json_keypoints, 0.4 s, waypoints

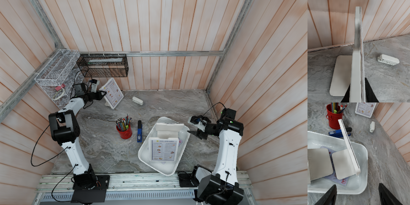R 225 -269 253, 50 64 -58, 87 -40 29, 66. L 570 314 166, 72 -50 -48, -42 -87 27, 15. Camera -119 -61 883, 63 0 -77, -2 -100 -1
{"right": {"points": [165.2, -345.9, 323.1, 187.4, -251.3, 240.5, 262.1, -286.1, 265.8]}, "left": {"points": [483.3, 373.6, 223.7, 562.8, 298.9, 170.9, 577.2, 329.0, 161.4]}}

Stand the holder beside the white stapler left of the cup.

{"right": {"points": [165.2, -345.7, 323.2, 187.2, -251.1, 240.7, 262.2, -285.9, 266.0]}, "left": {"points": [476.8, 375.9, 234.3, 558.8, 306.7, 179.6, 567.2, 324.0, 174.1]}}
